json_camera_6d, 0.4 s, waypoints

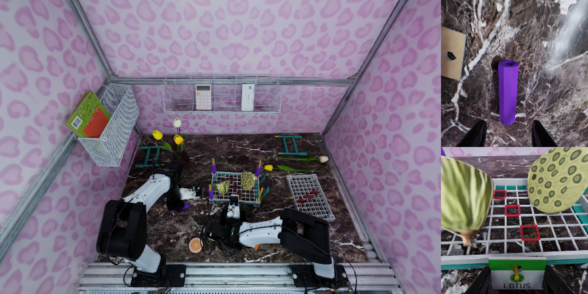R 63 261 849, 14 -45 88, 99 8 -11, 49. L -193 261 865, 1 63 77, 26 75 -62, 44. Camera 886, -1 -63 -77
{"right": {"position": [0.063, 0.261, 0.849], "rotation": [0.020, -0.888, -0.459, 0.991, 0.080, -0.111], "gripper": 0.049}, "left": {"position": [-0.193, 0.261, 0.865], "rotation": [0.966, -0.204, 0.158, 0.258, 0.745, -0.615], "gripper": 0.044}}

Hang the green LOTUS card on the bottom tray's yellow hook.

{"right": {"position": [0.061, 0.263, 0.850], "rotation": [0.031, -0.890, -0.455, 0.991, 0.087, -0.102], "gripper": 0.064}, "left": {"position": [-0.193, 0.262, 0.869], "rotation": [0.968, -0.200, 0.153, 0.252, 0.750, -0.612], "gripper": 0.044}}
